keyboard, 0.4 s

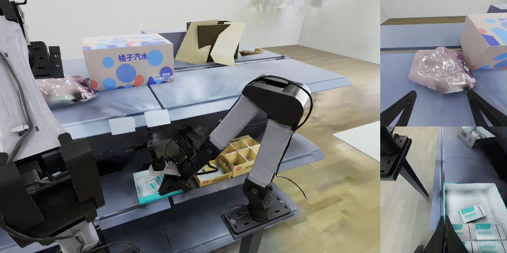R -91 549 489, -73 64 -24, -36 -6 93, 3. L -357 150 485, -31 52 79, 93 2 35, 92. Camera 583, 0 52 85, 100 0 0

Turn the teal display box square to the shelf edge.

R> x3
